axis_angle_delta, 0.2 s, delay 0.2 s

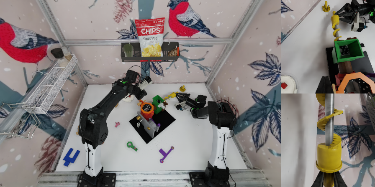R 549 -231 71, 69 73 -1, 3 -1 100, 18. L 465 29 191, 35 -61 -71, -87 -50 0, 0. Camera -51 62 798, 65 0 -76, -1 -100 -1

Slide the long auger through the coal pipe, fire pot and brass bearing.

right position: 1.1 -0.6 0.2; rotation: -0.03 -0.28 0.96 4.5; gripper: 0.0
left position: 0.0 0.0 0.0; rotation: -0.23 -0.97 -0.04 0.1
